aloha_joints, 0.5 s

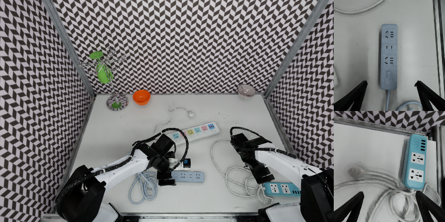R joints 17 82 48 -64 36 101, 207 -342 81, 3 -61 -80, -99 -14 7, 94. L joints -41 85 51 -37 21 47, 194 55 78, -2 -48 -88, -100 3 1, 93. Camera -86 80 883, 62 1 -79, 0 -100 -1
[-0.718, 1.475, 0.896, -0.648, 0.375, 0.813, 0.99, 0.300, 1.440, 0.830, -1.121, 0.622, 1.759, 0.99]

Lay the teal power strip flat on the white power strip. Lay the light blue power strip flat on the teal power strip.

[-0.718, 1.475, 0.896, -0.648, 0.375, 0.813, 1.00, 0.158, 1.237, 0.665, -1.109, 0.669, 1.766, 1.00]
